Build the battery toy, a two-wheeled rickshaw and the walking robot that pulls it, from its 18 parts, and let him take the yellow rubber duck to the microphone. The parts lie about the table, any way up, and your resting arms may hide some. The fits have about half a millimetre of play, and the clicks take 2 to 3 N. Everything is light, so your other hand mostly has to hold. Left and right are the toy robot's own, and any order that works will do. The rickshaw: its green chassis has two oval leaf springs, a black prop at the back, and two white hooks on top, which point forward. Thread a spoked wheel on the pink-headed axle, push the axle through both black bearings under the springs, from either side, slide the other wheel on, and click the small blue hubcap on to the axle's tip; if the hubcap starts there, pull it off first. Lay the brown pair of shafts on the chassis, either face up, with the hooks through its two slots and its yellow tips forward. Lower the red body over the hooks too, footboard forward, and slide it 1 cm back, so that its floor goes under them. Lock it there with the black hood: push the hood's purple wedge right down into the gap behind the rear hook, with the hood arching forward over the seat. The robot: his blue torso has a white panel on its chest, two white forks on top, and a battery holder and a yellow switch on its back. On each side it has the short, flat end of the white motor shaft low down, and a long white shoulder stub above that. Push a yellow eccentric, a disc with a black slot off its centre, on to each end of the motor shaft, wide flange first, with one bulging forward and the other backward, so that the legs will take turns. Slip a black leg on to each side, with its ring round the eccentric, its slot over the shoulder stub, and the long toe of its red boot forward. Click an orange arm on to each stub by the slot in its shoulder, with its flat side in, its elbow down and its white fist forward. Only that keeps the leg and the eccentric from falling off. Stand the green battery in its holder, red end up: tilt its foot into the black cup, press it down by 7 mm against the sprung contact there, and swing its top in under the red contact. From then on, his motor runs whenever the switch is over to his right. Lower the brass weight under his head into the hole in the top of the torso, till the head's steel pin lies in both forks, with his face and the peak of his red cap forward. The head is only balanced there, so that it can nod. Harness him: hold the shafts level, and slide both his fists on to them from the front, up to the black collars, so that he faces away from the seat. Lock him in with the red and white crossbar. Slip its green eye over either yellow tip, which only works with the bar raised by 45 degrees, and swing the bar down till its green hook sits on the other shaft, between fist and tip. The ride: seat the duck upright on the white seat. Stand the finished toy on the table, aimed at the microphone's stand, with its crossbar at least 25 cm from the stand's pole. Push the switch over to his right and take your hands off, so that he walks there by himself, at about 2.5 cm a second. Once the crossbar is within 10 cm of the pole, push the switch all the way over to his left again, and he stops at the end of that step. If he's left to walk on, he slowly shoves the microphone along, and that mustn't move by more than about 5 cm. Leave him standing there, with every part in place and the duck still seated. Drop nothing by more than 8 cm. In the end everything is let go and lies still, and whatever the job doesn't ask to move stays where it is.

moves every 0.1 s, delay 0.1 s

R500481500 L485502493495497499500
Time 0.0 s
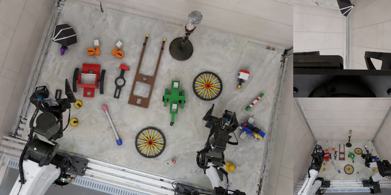C582 R582760274541536584409508541090 L416714295488530595401497488090

R500462500 L470505487491493499500
R500438500 L450507477485488495500
R501423501 L442506470482486492500
R504432483499502501500 L445509468481487488500
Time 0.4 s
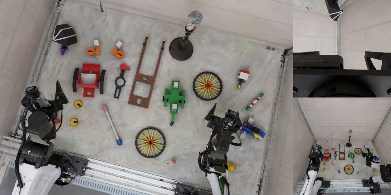C582 R582747274541533585409508541090 L405715292479538590402497478090

R506448465494504503500 L454516468480490486500
R512467442492507505500 L467520473482494485500
R515475430492509507500 L475518476485496484500
R515483429493509508500 L486513483489499486500
